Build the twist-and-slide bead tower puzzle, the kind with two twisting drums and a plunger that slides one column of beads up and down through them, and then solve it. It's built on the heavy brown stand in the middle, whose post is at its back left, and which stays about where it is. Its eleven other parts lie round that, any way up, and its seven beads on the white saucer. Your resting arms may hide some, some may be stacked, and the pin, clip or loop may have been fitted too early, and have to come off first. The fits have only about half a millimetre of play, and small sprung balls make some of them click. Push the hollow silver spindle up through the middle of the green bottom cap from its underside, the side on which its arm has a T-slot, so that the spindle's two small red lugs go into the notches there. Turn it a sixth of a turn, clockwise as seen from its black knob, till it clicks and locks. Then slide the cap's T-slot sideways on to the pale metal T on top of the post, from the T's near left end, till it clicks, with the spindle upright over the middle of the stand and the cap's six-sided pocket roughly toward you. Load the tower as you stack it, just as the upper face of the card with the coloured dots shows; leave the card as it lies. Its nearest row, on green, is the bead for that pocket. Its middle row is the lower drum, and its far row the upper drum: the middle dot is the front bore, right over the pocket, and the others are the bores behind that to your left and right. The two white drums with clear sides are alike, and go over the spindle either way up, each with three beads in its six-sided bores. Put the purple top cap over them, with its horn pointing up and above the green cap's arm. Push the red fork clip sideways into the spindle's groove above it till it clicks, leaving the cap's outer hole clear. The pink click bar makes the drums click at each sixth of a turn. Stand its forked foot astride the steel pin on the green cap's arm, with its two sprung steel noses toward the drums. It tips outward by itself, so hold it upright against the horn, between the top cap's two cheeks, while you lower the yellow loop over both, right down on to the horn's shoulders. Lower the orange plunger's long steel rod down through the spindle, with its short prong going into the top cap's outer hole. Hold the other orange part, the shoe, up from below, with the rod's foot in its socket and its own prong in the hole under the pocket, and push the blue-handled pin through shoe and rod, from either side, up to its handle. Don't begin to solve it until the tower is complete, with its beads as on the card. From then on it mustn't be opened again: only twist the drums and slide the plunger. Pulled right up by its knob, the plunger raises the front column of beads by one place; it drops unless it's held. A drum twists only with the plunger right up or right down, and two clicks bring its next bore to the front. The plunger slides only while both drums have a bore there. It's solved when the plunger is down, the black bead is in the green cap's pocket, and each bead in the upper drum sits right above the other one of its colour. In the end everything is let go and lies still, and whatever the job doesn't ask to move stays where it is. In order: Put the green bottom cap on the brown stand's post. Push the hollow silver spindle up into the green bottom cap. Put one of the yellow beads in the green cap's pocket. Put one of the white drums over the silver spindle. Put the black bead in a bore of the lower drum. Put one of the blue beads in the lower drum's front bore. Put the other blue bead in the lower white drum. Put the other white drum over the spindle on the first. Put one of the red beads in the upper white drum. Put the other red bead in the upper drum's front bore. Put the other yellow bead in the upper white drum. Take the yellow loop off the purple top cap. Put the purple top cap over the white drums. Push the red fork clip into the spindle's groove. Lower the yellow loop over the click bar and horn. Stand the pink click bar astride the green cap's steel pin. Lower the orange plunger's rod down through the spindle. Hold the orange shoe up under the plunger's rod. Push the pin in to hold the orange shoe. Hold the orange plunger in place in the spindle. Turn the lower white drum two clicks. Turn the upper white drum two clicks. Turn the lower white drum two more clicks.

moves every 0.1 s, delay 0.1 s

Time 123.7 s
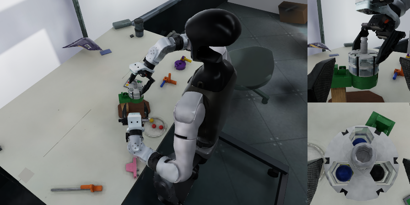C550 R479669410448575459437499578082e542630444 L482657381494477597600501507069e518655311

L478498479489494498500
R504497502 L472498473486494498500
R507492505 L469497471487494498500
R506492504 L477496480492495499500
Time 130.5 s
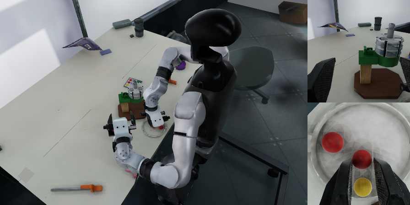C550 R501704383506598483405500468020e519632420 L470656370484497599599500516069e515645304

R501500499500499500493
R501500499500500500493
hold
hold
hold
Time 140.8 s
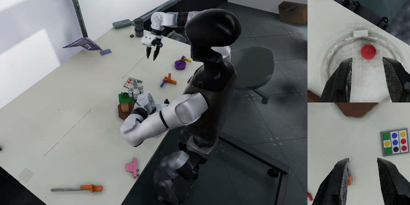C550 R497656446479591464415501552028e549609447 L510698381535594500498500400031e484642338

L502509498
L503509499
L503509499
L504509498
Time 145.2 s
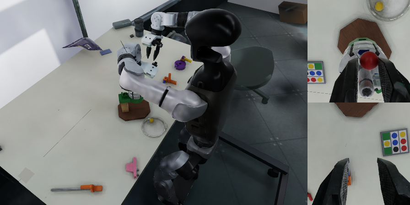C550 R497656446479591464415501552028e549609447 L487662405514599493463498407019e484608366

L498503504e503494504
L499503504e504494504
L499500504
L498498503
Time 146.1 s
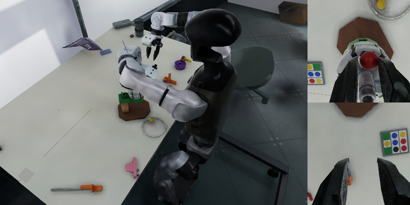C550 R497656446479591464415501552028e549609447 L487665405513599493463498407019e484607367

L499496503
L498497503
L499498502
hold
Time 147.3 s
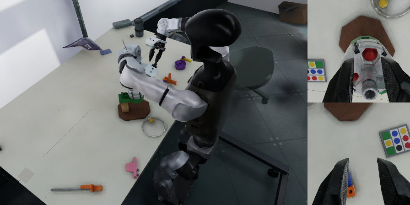C550 R499664450464583457425502566028e555614449 L487663406513599495463499407027e485606367

R510512519491520506500 L500471501501496498500
R512512521492520505500 L502473501501492497500
R516511523494520504500 L506481500502485495500e504481492
R519511525495521504500 L509487498502481493500e503480488
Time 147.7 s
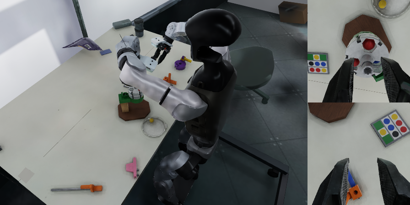C550 R503669456449576459443506582028e561618449 L487654407514599497469501405027e485602365

R523511526495521503500 L510496495502478492500
R525512526496522502500 L510501494502478492500
R516506519498515502500 L507502495501486495500
R518506518499514501500 L506504495501487495500
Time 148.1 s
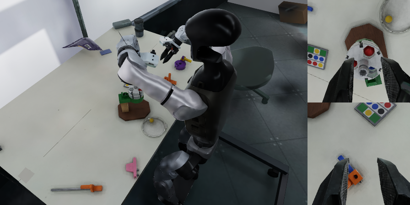C550 R511674465439573470464509593028e567619449 L490650406521598505492507401027e486596360

R524509520498515500500 L506504494502485495500
R524509518499514499500 L504503494501486496500
R526507519500515499500 L505506494501486496500
R531509520500516498500 L505508493502485495500
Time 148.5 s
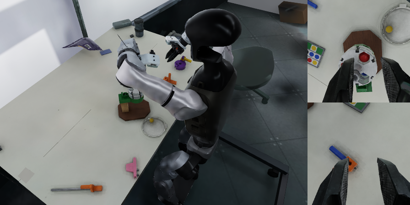C550 R518676471434572479480510597028e571619448 L492651405525596511508509401027e485594356

R530510517499514497500 L504507493502486496500
R531508518500514497500 L505509492501486496500
R536508520501516497500 L505510492502486495500
R536508519501516496500 L504510491502486495500
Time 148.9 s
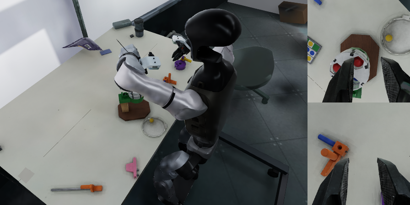C550 R528679476434574490496510599028e575619447 L494653403527594519526512404027e485593352

R536507518501515496500 L504511491502486496500
R540507519501516495500 L504513490501486496500
R542507518502516495500 L504513490501486496500
R543505517503515495500 L504514490502486496500
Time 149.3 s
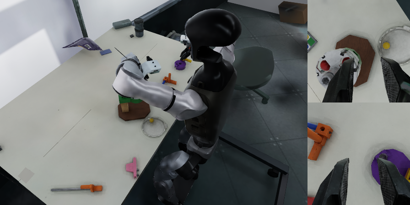C550 R537682481435576500511510599028e578618446 L495655401528592526541513410027e484593347

R545505517503515494500 L504516489502486495500
R545504517503515494500 L504517488501486495500
R547503516503515494500 L504518488501486495500
R550502515503515493500 L505518488501486496500
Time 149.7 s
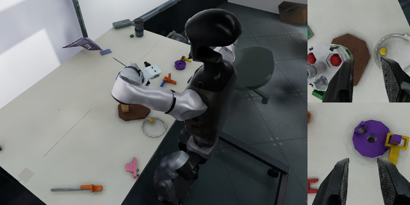C550 R551684487440579513530507595028e581618445 L496660398527589536558515420027e484595342

R551501515504515492500 L505518488502486495500
R536499511503511494500 L506522486502484495500e495517484
R523498507502506496500 L505525485503482494500
R515498503501503496500e507500496 L506525485503481494500
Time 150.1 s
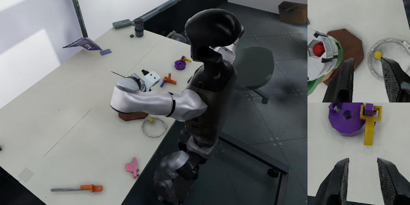C550 R562684490446581523542503591028e582618444 L497665395524587543571514431027e483598337

R515499502501502496500e507500496 L507524487504481495500
R509499502501501497500 L507526486503480494500
R503496505 L508526486504480494500
R510501501500501496500 L507525488504480494500
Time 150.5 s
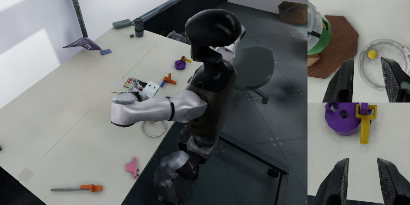C550 R563684491446581525544502590028e584618444 L497673391517583553587512452027e481605332

R513504498499501496500 L508524489504480494500
R510503498499500497500 L507523491504480494500
R504501499 L508522492504481494500
L507514495503487496500
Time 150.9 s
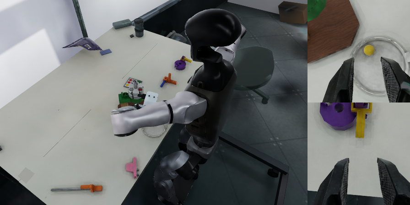C550 R566684491449582526545500589028e584618443 L498683387506580560598508480027e481613329

L506512496502489497500
L507512496502489496500
L508514495502488495500
L507509497502492496500
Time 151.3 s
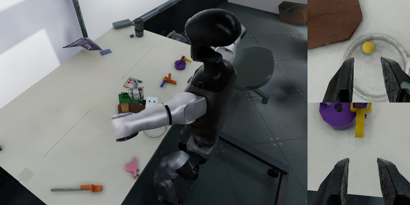C550 R566684491449582526545500589028e584618443 L498688386498578563600505497027e480619329

L507507498501493497500
L507507499501493497500
L509509498501491496500
L508509498501491496500
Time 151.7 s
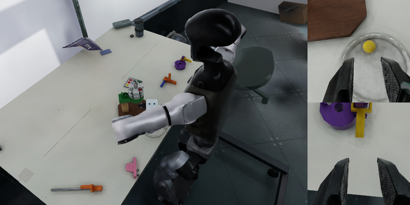C550 R566684491449582525545500590028e584618443 L498691386493576564600504507027e480623329

L508507498501492496500
L507504498501496497500
L507502498501499497500
L508501497
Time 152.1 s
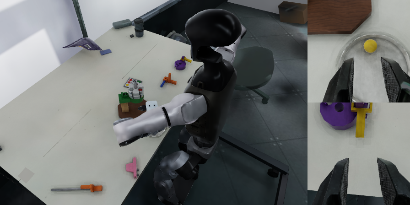C550 R566684491449582525545500590028e584618443 L498693386488576564599502516027e480627330

L509501497
L510501497
L510501497
L508500497
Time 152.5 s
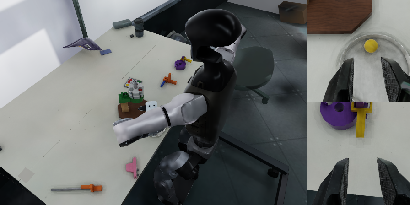C550 R566684491449582525545500590028e584618443 L498693386488576565599501516027e481627329

L505500498
L503500499
hold
hold
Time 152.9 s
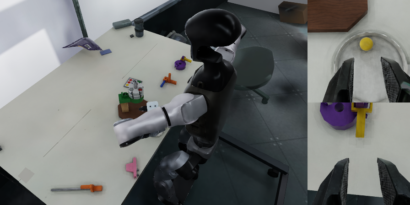C550 R566684491449582525545500590028e584618443 L499693386490576565599500515027e481627329

hold
L500509505
L499515510
L495517513
L492513512
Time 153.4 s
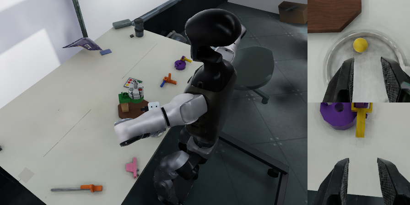C550 R566684491449582525545500590028e584618443 L501696388492576565599499514027e481630332

L494508507
L494506506
L496506506
L496506508
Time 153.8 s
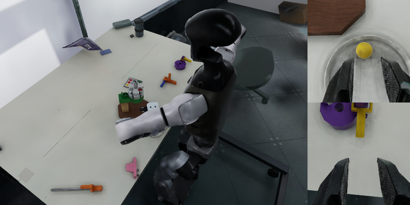C550 R566684491449582525544500590028e584618443 L500699390491576564599500515027e481633334

L496506507
L495506507
L496506507
L496504506
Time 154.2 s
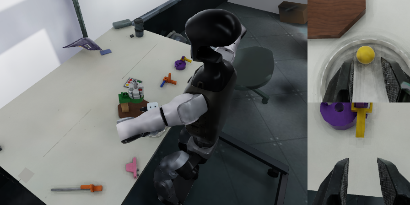C550 R566684491449582525544500590028e584618443 L500702392491576564599500515027e481635336

L496502504
L496500503
L497499502
L498499502
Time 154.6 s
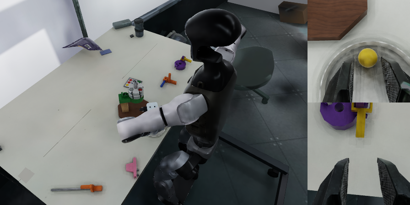C550 R566684491449582525544500590028e584618443 L499703393491576564599500515027e481636337

L498499502500499500485
L498499502500499500485
L498500501500499500491
L499500501500500501493
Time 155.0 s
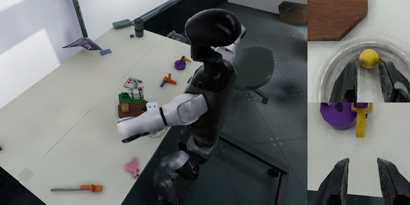C550 R566684491449582525544500590028e584618443 L499703393490576564599499516019e481636337

L499500501500500501493
L500500500500500500493
L499500500
hold
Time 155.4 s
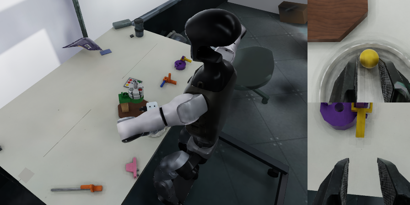C550 R566684491449582525544500590028e584618443 L499703393490576564599499516019e481635337

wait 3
L500483499500502499490
L501465499501505498490
L504454497502512493490
L508455494502518489490
L500452492502521488490
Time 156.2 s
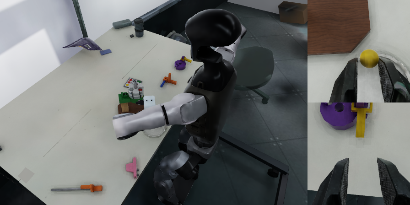C550 R566684491449582525544500590028e584618443 L496690393496574567600498508019e480624333

L495449492501522488490
L486449495501521490490
L478451498500520493490
L470457504501516497490
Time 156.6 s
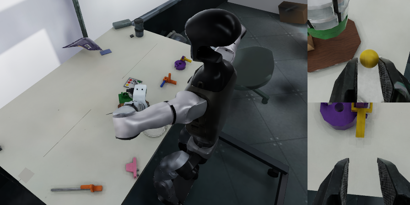C550 R566684491449582525544500590028e584618443 L492671392522571567597487482019e483609325

L465461509501512500490e498494507
L466473519503508504490e493500516
L469480526505506508490
L476487525505504508490
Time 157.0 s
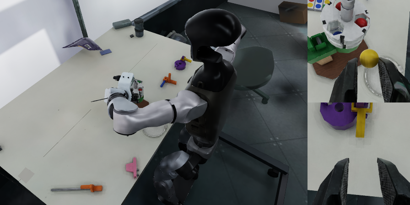C550 R566684491449582525544500590028e584618443 L482660394532570563594486469019e483606327

L482493523505502508490
L488499521505500507490
L492502519504499506490
L493501516504499505490
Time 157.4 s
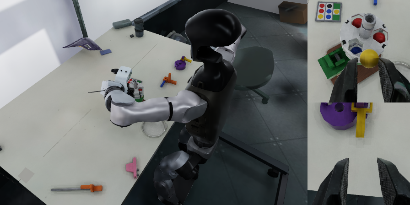C550 R566684491449582525544500590028e584618443 L478659401530571564593494463019e480607334

L494499514504499504490
L495500511503499503490
L496501510502499502490
L497501509
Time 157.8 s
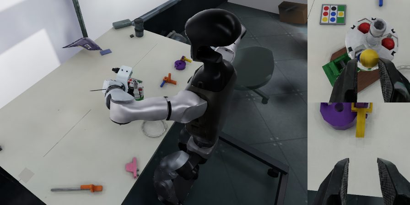C550 R566684491449582525544500590028e584618443 L477661405527571565593498463019e479608336

L497501509
L498501508503499501490
L497499507
L497498505
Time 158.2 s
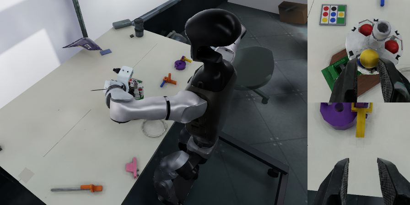C550 R566684491449582525544500590028e584618443 L477663407527571565593499463019e479609338

L497496504
L497496504
L498496504
L497496504
L498497503
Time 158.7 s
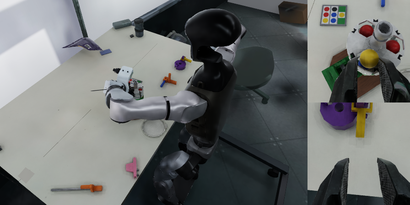C550 R566684491449582525544500590028e584618443 L477663407527570566593499464019e479609338

L498498502
hold
hold
hold
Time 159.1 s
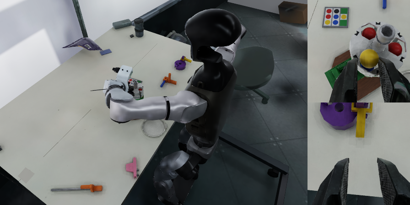C550 R566684491449582525544500590028e584618443 L477662408526570567593500464019e479609338

hold
R491506504500502499500 L500500500500500500514
R482513508500504499500 L500500500500500500508
R477518511500504499500
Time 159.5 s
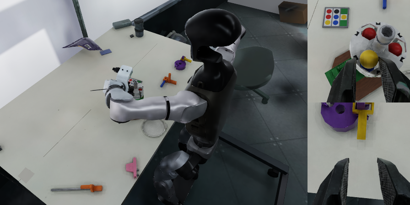C550 R563685491449582525545501589028e583619444 L477662408526570567593500464025e479609338

R480517512500505498500
R488510510501503498500
R493510508501502498500 L499496497
R493512507 L499492495
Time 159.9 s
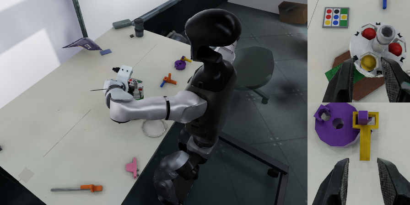C550 R556691494450583527549501587028e579625445 L477662408526570567593500464027e479609338

R492511507 L499491495
R495507507 L500490495
R497505506 L499490494
R497504504 L499490494
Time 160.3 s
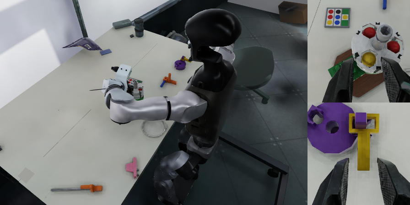C550 R554696496451583528550500587028e576630446 L476660406525570567593500464027e479608337

R498503504 L500491495
R497503503 L500491496
R497504503 L500491495
R497503503 L500492496
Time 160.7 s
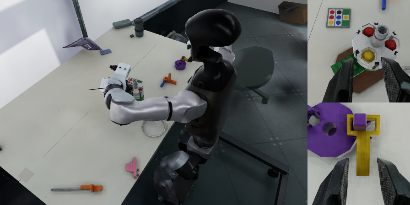C550 R553697497451583528550500587028e574633446 L475657405525570567593501464027e480607335

R498501503 L500495497
R499499502 L501497499
L500498499
L500498499
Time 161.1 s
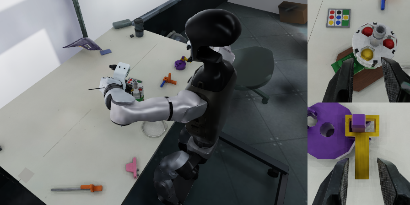C550 R553698497451583528550500587028e573635445 L475656404526570567593500464027e480606334

R500498502500500500478 L500498499
R500498501500500500478 L500498500
R500498502500500499491
R499500500500500500493
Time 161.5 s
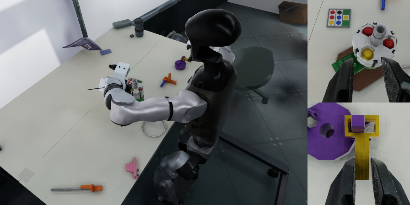C550 R553698497451583528550500587014e572636445 L475655404525570567593500464027e481606334

R500500501500500500493
R499500500500500500493
R500499501
hold
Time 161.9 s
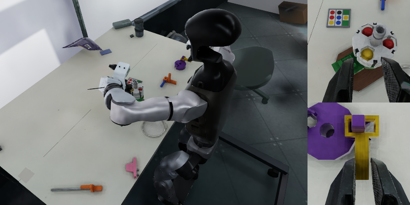C550 R553698497452583528550500587014e572636445 L475655404526570567593500464027e481606334

hold
hold
R500496500
R500493500
R499492498
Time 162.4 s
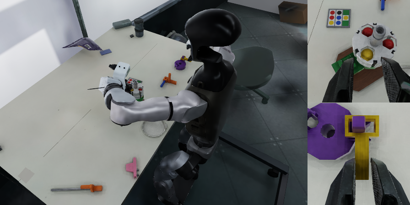C550 R553697497452583528550500587014e573635446 L475655404526570567593500464027e481606334

R498493497
R498492498
R498492498
R497487499
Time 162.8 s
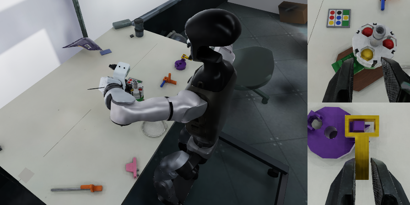C550 R553694497453584527549499587014e575630446 L475655404526570567593500464027e481606334

R497484499
R497488499
R496496498
R496499499
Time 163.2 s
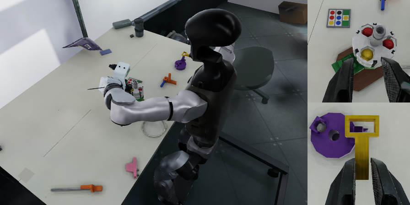C550 R553690497453584527549499587014e577625446 L475655404526570567593500464027e481606334

R497499500
R498499500
R498499501
hold
hold
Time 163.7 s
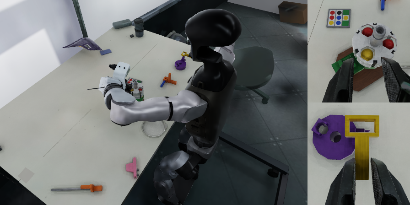C550 R553690497452583527549500587014e577625446 L475655404526570567593500464027e481606334

hold
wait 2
R503497490498495503490
R505493480497491506490
R506493470496485508490
